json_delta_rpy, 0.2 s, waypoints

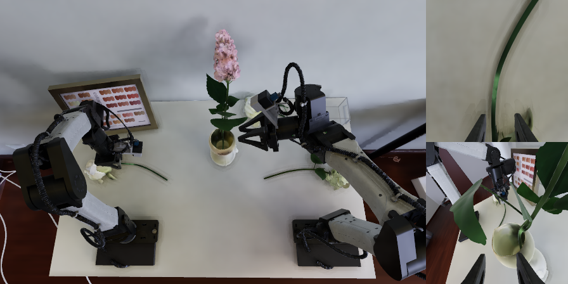R 246 -52 234, -1 96 -27, 89 -12 -45, 35. L 223 359 28, -27 -12 -96, -96 -9 28, 31. Camera -4 -2 910, 32 4 -95, 0 -100 -4

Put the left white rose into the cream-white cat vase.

{"right": {"rotation": {"roll": 0.1, "pitch": -0.1, "yaw": 0.1}}, "left": {"position": {"x": 2.3, "y": -1.8, "z": -13.7}, "rotation": {"roll": -0.4, "pitch": 0.2, "yaw": -0.1}, "grip": 0.34}}
